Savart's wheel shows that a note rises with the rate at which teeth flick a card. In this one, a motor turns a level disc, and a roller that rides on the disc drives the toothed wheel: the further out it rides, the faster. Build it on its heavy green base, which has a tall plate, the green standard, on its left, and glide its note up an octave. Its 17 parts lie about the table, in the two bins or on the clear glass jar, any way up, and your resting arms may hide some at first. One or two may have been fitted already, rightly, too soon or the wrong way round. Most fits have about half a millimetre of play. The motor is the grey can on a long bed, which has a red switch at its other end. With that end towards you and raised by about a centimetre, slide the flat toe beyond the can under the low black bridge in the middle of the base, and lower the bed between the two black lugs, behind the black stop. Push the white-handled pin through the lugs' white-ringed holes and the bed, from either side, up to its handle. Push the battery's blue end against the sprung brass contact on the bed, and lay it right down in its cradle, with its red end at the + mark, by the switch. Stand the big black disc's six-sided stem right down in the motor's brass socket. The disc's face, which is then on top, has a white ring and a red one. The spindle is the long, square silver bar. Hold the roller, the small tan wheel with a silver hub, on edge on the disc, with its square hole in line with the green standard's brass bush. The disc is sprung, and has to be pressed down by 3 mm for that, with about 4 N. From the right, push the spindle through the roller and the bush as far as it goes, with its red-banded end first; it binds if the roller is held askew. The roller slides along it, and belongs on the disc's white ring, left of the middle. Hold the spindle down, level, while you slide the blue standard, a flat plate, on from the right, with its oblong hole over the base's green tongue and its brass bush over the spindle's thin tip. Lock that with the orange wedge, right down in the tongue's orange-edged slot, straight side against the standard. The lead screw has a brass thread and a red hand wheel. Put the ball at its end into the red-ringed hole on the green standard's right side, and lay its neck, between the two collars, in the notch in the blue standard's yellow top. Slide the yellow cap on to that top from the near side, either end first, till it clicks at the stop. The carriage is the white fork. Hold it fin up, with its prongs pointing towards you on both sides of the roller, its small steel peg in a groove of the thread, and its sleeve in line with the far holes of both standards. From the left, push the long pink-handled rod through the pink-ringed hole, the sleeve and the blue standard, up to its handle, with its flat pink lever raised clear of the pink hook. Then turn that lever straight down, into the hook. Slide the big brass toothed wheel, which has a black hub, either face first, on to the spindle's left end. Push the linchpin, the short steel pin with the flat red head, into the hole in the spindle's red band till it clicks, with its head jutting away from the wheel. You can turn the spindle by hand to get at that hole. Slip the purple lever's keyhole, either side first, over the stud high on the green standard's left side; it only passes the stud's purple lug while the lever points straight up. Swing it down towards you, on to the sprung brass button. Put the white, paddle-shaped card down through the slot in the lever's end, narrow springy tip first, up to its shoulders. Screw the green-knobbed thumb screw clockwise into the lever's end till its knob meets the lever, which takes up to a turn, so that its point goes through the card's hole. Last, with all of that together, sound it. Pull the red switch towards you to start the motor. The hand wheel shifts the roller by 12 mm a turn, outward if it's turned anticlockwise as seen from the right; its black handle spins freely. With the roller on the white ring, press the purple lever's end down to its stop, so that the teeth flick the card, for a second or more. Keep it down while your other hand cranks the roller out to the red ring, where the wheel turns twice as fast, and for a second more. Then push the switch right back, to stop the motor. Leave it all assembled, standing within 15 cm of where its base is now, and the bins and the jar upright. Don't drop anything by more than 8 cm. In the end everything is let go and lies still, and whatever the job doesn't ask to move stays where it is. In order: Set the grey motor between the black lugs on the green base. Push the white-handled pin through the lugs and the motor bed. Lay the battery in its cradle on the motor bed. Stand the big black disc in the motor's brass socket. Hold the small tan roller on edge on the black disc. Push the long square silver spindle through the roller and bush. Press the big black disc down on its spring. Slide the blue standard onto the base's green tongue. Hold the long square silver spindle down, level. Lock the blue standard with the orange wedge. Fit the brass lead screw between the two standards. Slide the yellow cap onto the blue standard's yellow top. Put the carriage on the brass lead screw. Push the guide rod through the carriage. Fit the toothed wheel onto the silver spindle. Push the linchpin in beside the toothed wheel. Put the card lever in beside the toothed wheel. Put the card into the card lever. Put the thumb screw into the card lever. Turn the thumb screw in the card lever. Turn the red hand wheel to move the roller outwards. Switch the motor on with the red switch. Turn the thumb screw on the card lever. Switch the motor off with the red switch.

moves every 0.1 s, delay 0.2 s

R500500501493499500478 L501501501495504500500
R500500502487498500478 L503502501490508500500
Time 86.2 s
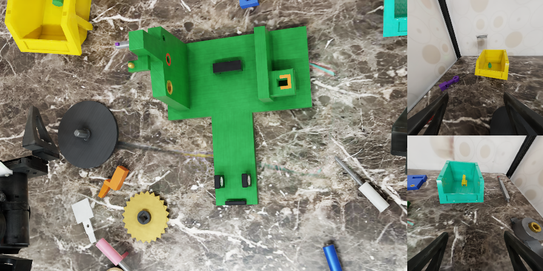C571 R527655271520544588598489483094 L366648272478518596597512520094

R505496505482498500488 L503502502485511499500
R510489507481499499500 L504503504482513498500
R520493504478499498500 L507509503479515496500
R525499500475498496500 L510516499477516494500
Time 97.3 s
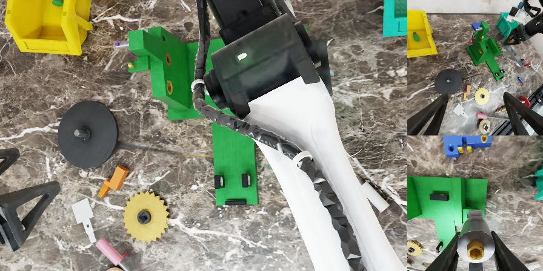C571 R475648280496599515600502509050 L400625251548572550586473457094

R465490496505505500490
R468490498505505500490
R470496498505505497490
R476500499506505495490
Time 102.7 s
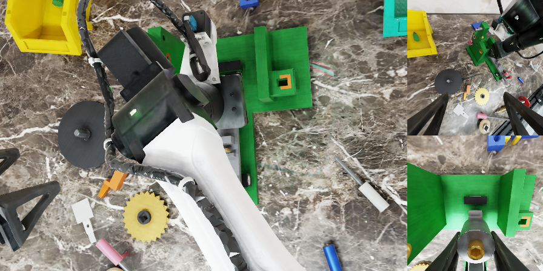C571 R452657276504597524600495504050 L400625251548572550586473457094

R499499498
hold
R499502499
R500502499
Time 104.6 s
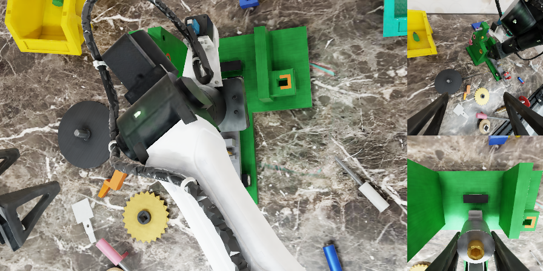C571 R452659275503597523600496504050 L400625251548572550586473457094

R500509502
R500509502
R500506502
R500504503
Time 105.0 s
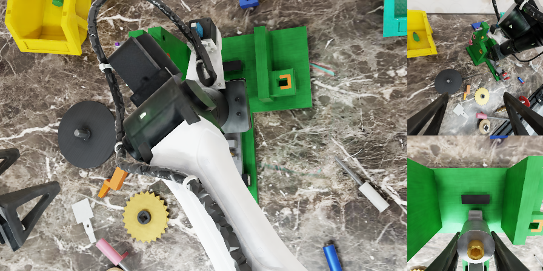C571 R452662275503597523600497504050 L400625251548572550586473457094

R501504502
R501504502
R501504502
R501504502
R501504502
R501504502
R501504501
R501503501
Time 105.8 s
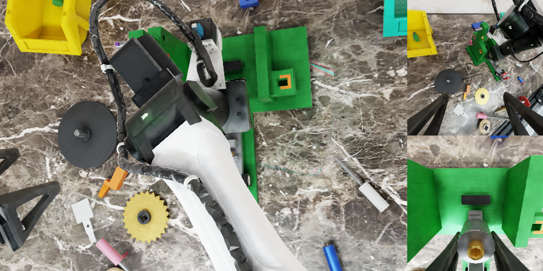C571 R452662276502597524600497504050 L400625251548572550586473457094

R501503500
R501503500
R501503499
R501503499
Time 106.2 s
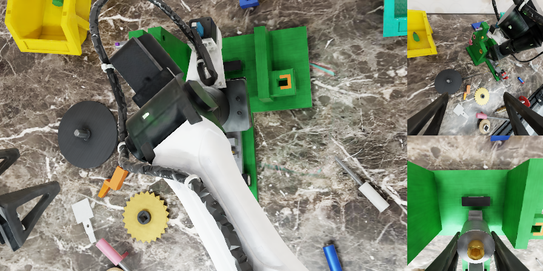C571 R452662276502597525600497504050 L400625251548572550586473457094

R501503499
R501503499
R501503499
R501503499
R501503499
R501502502
R500502506
R500502509
R499501512
R499502509
R499502508
R499501507
R499502508
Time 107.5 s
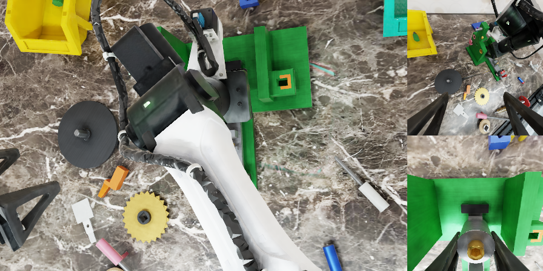C571 R452662279502597525600497503050 L400625251548572550586473457094

R499501509
R499501509
R499501508
R499501507
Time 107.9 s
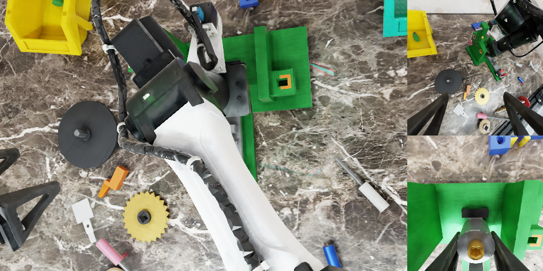C571 R452662281502597524600497503050 L400625251548572550586473457094

R499502507
R499502507
R499502507
R499502507
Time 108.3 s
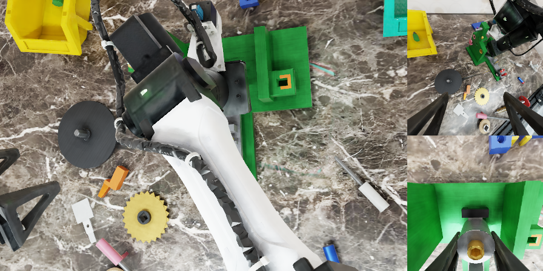C571 R452662281503597523600497503050 L400625251548572550586473457094

R499502507
R499502507
R499502507
R499502507
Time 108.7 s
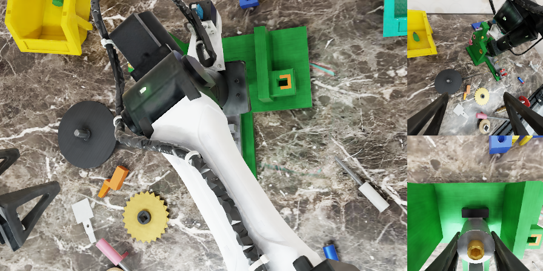C571 R452662281503597522600496503050 L400625251548572550586473457094

R499502506
R499502506
R499502506
R499502506
R499502506
R499503506506500501490
R499504505510500501490
R499504505510500501490
R499503506508500500490
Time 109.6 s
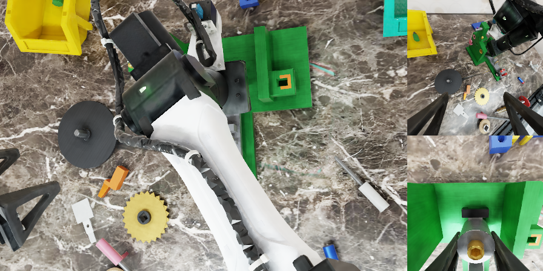C571 R452662281502597523600497503050 L400625251548572550586473457094

R499503506506500499490
R499503505506500499490
R499503506506500499490
R499503505505500499490
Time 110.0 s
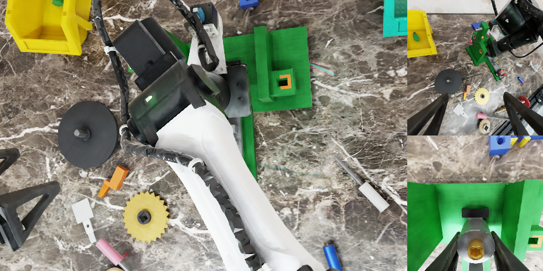C571 R452662281501597526600498503050 L400625251548572550586473457094

R499503506505500499490
R499503505505500499490
R499503505505500499490
R499503505505500499490
R499503505505500499490
R499503506505500499490
R499503505505500499490
R499503506505500499490
R499503505505500499490
R499503506505500499490
R499503506505500499490
R499503506505500499490
R500501503502500499490
R500500500500500500490
R500500500500500500517
R500500500500500500517
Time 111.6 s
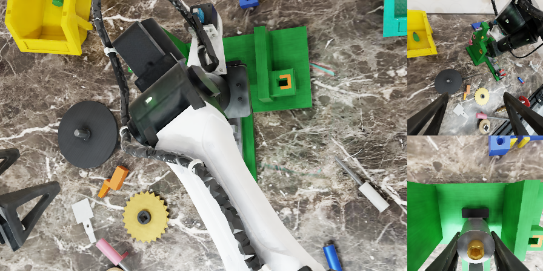C571 R452662281501597526600498503050 L400625251548572550586473457094

R500499500500500500515
R501499494
R499499489
R499499489
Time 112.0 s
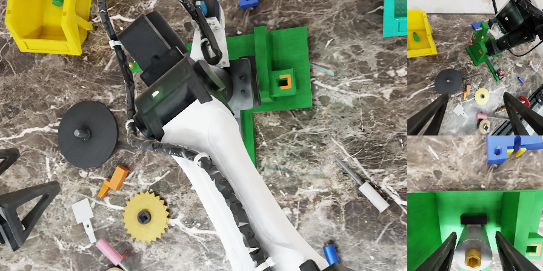C571 R452663284500596529600499503066 L400625251548572550586473457094

R501499491
R500498492
R499498494
R499498496
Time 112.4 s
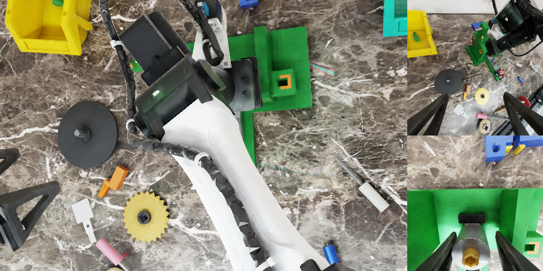C571 R453663283501596527600498503066 L400625251548572550586473457094

R499497498
R499497500
R499497500
R499497500
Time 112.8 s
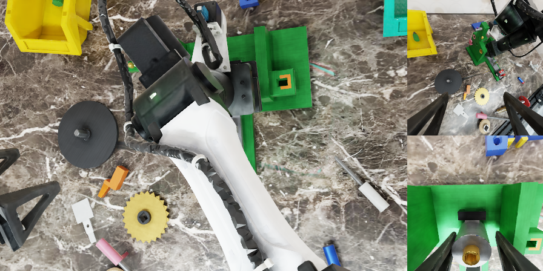C571 R453663282502597526600497502066 L400625251548572550586473457094

R499497500
R499497500
R499497500
R499497500
R499497501
R499497501
R499497501
R500497501
R500497501
R499498501
R499498501
R499498501
R500484496
R500471492
R504461490
R507457490
R520469483499494498500
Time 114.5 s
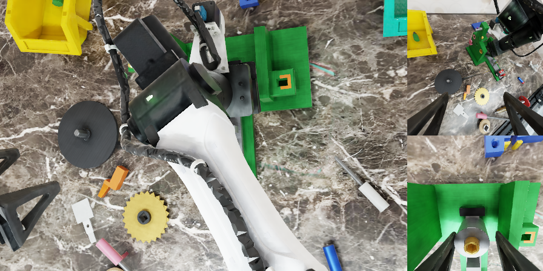C571 R453659281501596526600498503066 L400625251548572550586473457094

R532483477497489495500
R532497478496488494500
R534508479494486493500
R537516482493486491500
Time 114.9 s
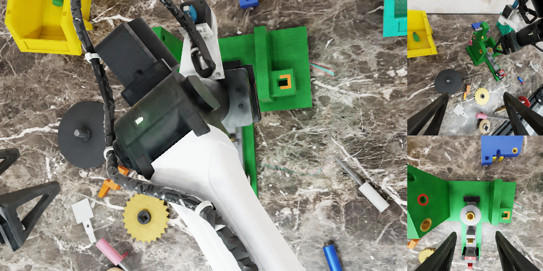C571 R456646275499596529600498508066 L400625251548572550586473457094

R536520482493486491500
R536519481493486491471
R535517480493485492471
R533516481493486493484
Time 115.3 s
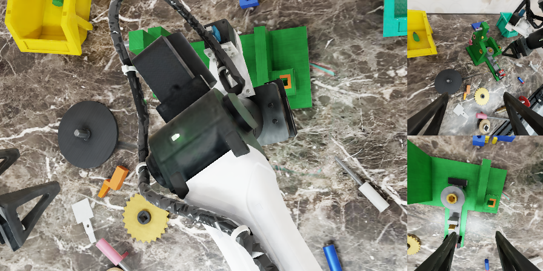C571 R468648268504597523597491522053 L400625251548572550586473457094

R535516480492486493500
R536518478491485493500
R534519478491485493500
R535519475491485493500
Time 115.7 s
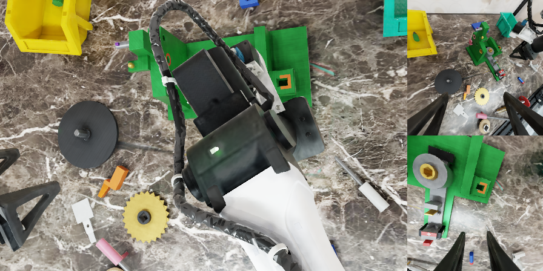C571 R476650262507598518594487533037 L400625251548572550586473457094

R535518474490484494500
R534518474490485495500
R532516475490486496500
R529516476491486498500
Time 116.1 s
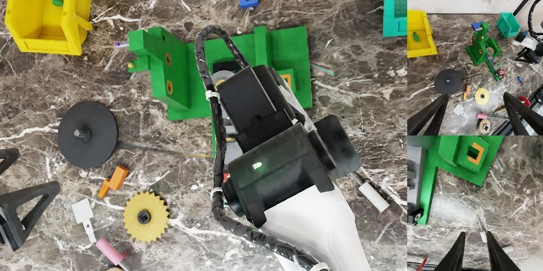C571 R486654254511599512588485546037 L400625251548572550586473457094

R525515477491487499500
R521513480492489499500
R516512484493491500500
R513511485494493501500
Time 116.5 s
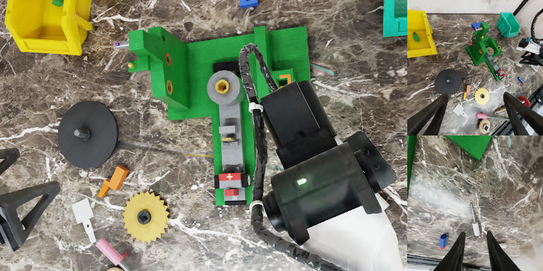C571 R495656247511599508581486557037 L400625251548572550586473457094

R512511485494495503500
R511509486495496504500
R509509486495497504500
R508509487495497504500
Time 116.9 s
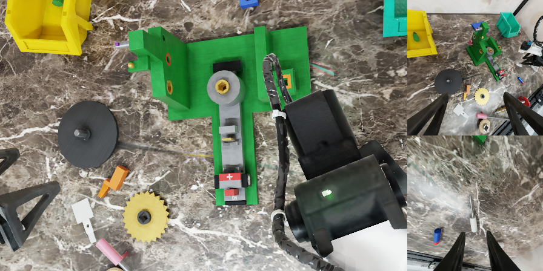C571 R499657245509599507578488561037 L400625251548572550586473457094

R507510486495497505500
R506510488495498504500
R504509489495498503500
R502509492495499502500
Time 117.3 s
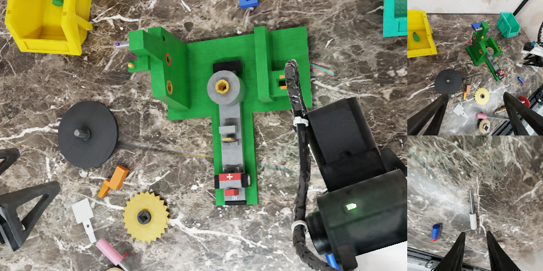C571 R501657242505600508578491562037 L400625251548572550586473457094

R502509492494499501500
R503510492494499500500
R503510492494499500500
R503509492495500500500
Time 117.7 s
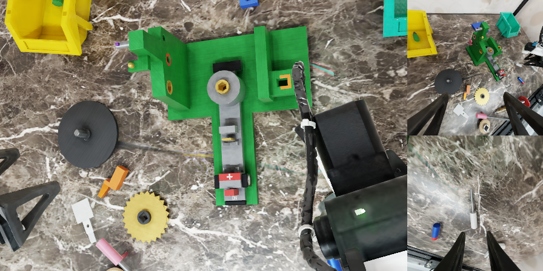C571 R500656242503600508577492563037 L400625251548572550586473457094

R502508493495500500500
R502506495496500499500
R501505497
R501503498
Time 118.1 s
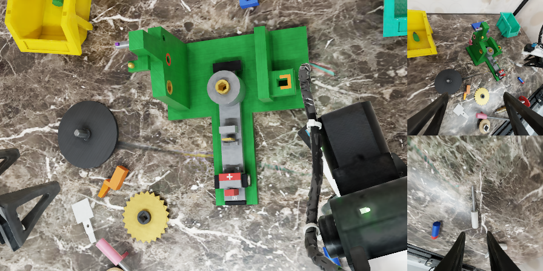C571 R501658241503600505577494563037 L400625251548572550586473457094

hold
hold
hold
hold
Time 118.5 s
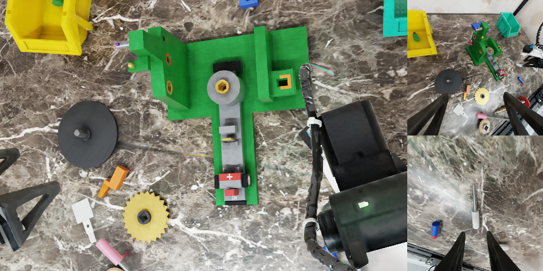C571 R501659240503600503577495563037 L400625251548572550586473457094

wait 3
R500506501500498500500
R501513500500495500500
R501518500500495500500
R500518501501497500500
R499515505
R498509507503499501500
R498508507503499501500
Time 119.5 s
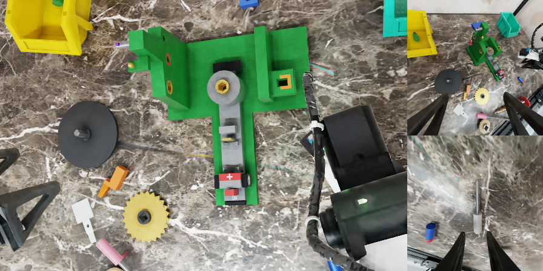C571 R502663239504600501575496566037 L400625251548572550586473457094

R499508505
R499510504
R500511503
R499509504
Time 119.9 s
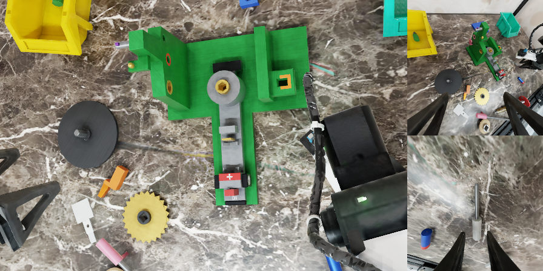C571 R501666239504600502575496566037 L400625251548572550586473457094

R499506504
R499503504
R499502503
R500501502
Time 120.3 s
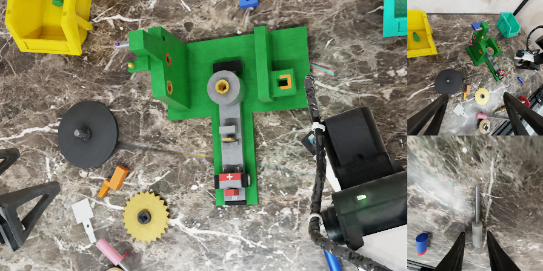C571 R501668240504600502575496566037 L400625251548572550586473457094

R500501502
hold
R500501501501500500463
R500500501500500500463
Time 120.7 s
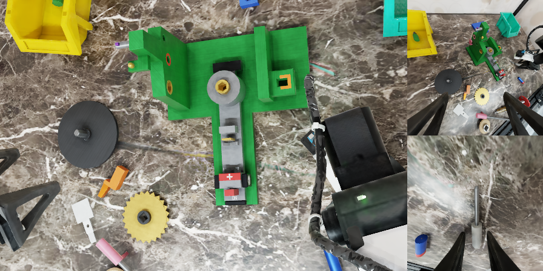C571 R501668240503600503575495567037 L400625251548572550586473457094

R501500500500500500483
R501500500500500500486
R500500500500500500486
R500500500500500500486
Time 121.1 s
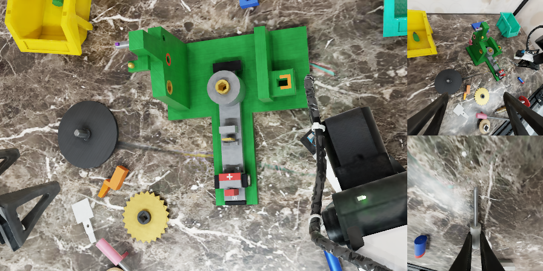C571 R501669240503600504574495567014 L400625251548572550586473457094

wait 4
R500491500
R501482500
R501474500
R500466501
R499468505502493499490
R499474506502486498490
R495482506500481497490
